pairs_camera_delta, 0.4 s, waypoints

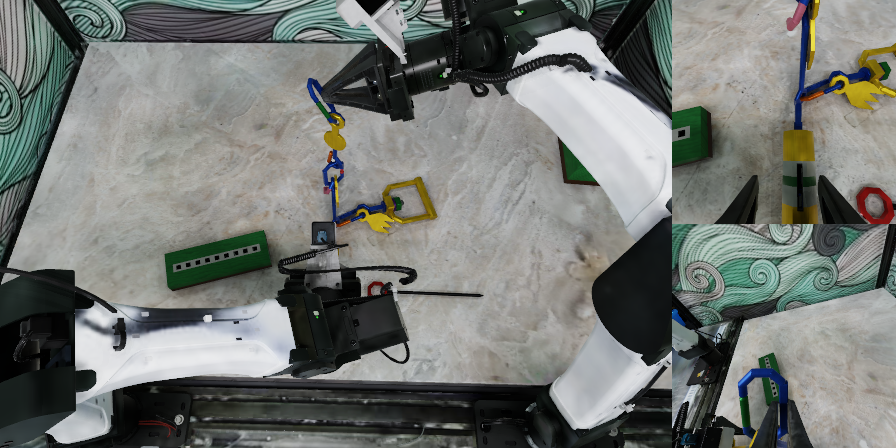R -3 -160 520, -94 20 28, 3 -77 64, 6. L -20 71 663, -1 -40 92, 100 0 2, 43. Camera 698, -2 -42 -91

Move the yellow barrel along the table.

R: position x=+1 y=+1 z=+1 rotation rx=+0.0 ry=+0.0 rz=-0.2 grip=-6 | L: position x=+9 y=-3 z=-5 rotation rx=+0.2 ry=+1.9 rz=+0.2 grip=+1
